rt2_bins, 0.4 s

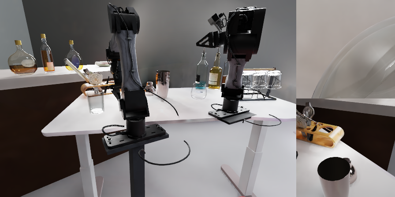R 193 -210 308, 85 49 -21, 50 -87 -1, 92. L 285 178 35, -27 -8 -96, -55 -81 22, 39. Camera -427 393 276, 86 -42 -30, -44 -90 0

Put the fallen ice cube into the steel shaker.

0 128 128 128 128 128 128 0 130 122 179 122 117 125 90
